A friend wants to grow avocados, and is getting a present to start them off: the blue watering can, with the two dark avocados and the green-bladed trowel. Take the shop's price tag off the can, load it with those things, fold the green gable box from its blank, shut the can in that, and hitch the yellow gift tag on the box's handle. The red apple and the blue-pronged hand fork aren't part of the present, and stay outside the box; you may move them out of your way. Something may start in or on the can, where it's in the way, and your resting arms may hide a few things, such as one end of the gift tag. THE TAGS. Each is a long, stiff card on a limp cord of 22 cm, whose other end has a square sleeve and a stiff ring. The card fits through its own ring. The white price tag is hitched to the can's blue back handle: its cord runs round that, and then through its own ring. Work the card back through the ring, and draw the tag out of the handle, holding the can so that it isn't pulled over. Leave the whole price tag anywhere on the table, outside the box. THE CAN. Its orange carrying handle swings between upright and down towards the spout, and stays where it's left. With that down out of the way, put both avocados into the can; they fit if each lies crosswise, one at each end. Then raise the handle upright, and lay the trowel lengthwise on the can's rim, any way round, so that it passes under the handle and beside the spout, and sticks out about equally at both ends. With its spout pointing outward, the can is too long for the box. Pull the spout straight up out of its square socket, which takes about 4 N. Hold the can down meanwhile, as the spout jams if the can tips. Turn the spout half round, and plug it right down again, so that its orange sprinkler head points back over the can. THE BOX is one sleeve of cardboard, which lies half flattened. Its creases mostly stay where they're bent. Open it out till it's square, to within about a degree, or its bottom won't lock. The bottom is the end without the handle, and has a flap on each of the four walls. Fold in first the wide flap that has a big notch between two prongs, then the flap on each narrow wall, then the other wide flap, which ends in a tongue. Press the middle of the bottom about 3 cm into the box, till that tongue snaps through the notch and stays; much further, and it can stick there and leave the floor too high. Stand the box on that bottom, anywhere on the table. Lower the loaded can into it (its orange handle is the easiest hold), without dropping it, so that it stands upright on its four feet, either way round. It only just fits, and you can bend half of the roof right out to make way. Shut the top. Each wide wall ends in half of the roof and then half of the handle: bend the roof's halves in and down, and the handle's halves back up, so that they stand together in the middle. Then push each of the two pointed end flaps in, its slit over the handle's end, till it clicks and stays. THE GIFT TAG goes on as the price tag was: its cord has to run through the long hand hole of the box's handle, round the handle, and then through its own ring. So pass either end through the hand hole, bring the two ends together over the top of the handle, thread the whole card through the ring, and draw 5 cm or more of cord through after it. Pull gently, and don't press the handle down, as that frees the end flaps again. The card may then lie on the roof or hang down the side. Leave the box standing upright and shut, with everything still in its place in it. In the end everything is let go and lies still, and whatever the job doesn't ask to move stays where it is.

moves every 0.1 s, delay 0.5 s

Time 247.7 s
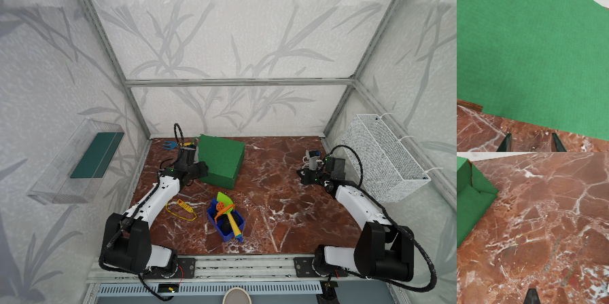C550 R588682377460560569591528529000 L475677377531570564592462497031

R492504496500492499500 L490474509514496471500
R490504497499494502500 L490473509514497472500
R491504497498496503500 L490474508514497473500
R491503498498497504500 L489475509514497474500
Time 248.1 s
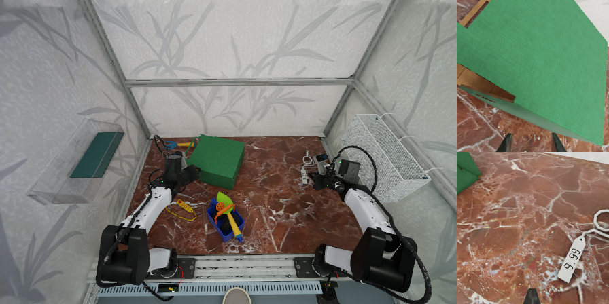C550 R601681372468561572591500541000 L466681375538560571578438511031

R492504498498497504500 L490477508513498475500
R492503498498497505500 L489478507512498476500
R492504498498497505500 L489475507513498478500
R491503498498497505500 L489475507513498480500
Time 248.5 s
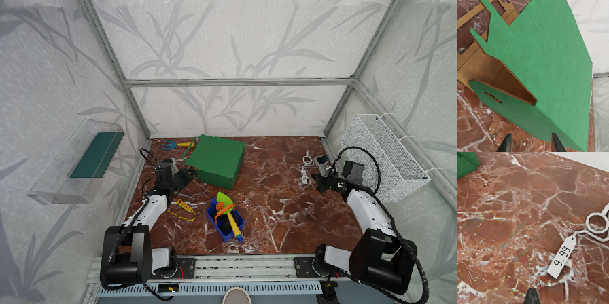C550 R601681371467562572589495545000 L460684374544549575560422516031

R491504498498497505500 L490475506513498481500
R491504499498498505500 L490476505513498482500
R492504499498498505500 L490477506513499484500
R492503499498498504500 L491478507513499486500
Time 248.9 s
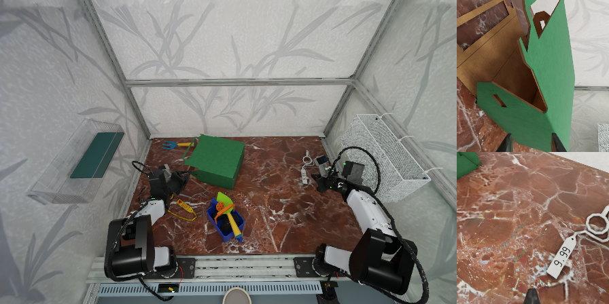C550 R601681371467561572589495546000 L455688374548536580534408521031

R493502499498498504500 L495475507514500492500
R493502499498498504500 L499475507514501496500
R493502499498498504500 L502475508514502500500
R493502499498498504500 L503480509512502501500
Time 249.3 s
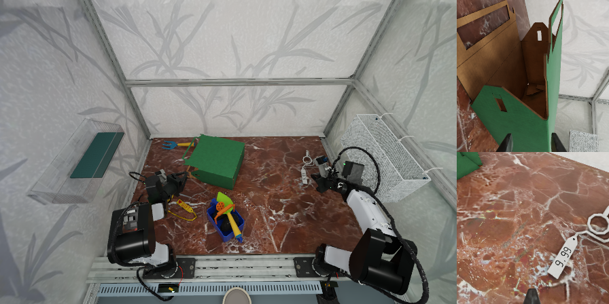C550 R600682371466562571589495546000 L451690374548526584514403522031

R493502500498498504500 L503484509510502501500
R494502500498498504500 L503485510510502502500
R495502500499499503500 L503484511511502502500
R495502501499499503500 L502481511511501503500
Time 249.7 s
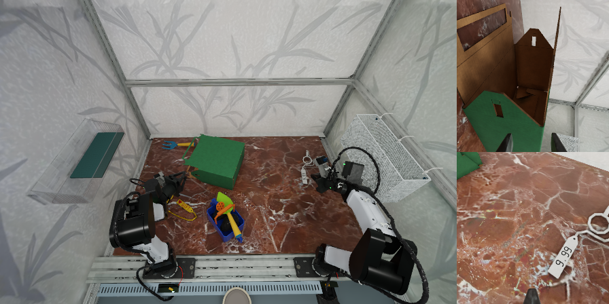C550 R600682371466562571589495546000 L450691376548520585504402520031

R496502501499499503500 L501478510511501503500
R496502501499499503500 L500475509512501504500
R496502501499499503500 L499475509512501503500
R496502501 L499475509511501503500
